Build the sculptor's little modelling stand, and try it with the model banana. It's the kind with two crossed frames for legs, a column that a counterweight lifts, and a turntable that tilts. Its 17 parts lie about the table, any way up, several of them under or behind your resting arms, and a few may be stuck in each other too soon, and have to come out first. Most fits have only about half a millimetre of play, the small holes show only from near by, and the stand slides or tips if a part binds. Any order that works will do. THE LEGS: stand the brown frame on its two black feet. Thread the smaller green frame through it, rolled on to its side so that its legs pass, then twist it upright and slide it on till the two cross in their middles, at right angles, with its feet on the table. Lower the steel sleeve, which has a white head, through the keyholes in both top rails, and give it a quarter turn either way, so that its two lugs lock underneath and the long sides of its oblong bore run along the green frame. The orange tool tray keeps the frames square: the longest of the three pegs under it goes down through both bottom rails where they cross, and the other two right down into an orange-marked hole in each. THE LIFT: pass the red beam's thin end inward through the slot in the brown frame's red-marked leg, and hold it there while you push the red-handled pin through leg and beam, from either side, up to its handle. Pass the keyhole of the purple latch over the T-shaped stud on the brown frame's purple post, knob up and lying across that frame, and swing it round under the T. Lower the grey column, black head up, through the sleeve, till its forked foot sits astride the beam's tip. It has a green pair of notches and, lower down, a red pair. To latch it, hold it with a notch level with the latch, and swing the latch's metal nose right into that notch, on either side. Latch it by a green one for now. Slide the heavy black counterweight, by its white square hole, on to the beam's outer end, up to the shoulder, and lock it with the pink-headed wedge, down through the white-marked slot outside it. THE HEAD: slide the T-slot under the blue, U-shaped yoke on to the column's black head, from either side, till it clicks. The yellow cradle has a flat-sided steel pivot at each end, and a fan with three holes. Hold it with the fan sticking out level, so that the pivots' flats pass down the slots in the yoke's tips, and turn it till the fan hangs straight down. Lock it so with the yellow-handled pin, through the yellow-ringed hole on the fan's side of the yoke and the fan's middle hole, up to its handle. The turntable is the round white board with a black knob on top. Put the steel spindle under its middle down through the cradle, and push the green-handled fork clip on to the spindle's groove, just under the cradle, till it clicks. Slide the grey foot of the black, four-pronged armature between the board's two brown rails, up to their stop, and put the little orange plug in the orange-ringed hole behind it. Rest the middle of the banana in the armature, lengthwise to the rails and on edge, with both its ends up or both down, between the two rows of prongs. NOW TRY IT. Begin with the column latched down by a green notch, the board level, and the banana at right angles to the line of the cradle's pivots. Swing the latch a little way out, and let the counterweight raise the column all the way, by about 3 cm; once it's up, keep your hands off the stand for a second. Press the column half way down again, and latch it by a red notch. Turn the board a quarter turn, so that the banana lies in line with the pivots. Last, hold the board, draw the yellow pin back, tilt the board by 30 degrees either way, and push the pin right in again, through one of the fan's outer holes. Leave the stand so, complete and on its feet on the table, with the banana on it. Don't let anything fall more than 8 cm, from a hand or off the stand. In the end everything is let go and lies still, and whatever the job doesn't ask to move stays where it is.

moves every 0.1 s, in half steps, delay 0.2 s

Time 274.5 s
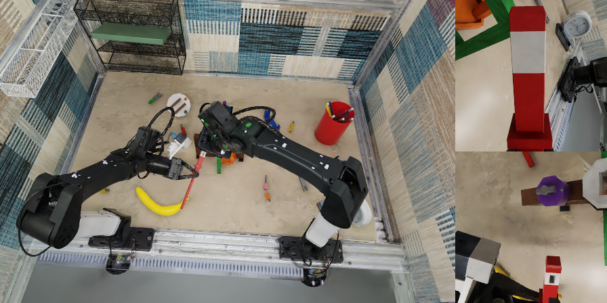C560 R485685361455581537584553487028 L481706344591542495536418456014

hold
hold
R530500500504500494500
R562500499505500488500 L498498500502500500490
R590502497509502481500 L498498500504498500490
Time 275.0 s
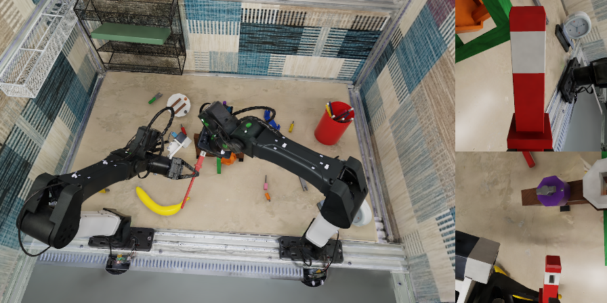C560 R485685361454581537584553487028 L481706345591542496536418455014

R584510497506502479500 L498498502
R588520495506502475500
R592528493506500471500
R607532489505500467500
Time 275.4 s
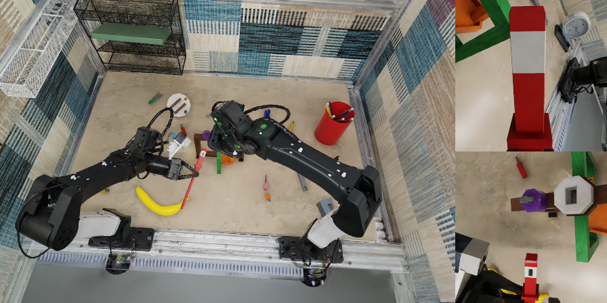C560 R494681361456579542585552489028 L481706344591542496535418454014

R586526493504500472500
R584522493504500472500
R590528491504498470500
R607532487503500466500
